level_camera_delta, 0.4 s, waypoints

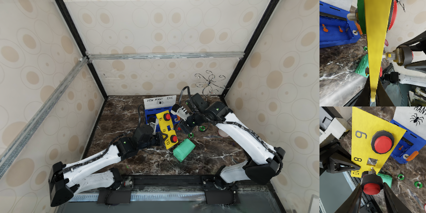R 99 586 352, -51 84 18, 58 18 80, 44. L 26 640 327, 73 50 47, 66 -68 -30, 8. Camera 883, -1 76 65, 100 1 0

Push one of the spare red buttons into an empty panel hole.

R490500506501503498486 L500500500501500500492
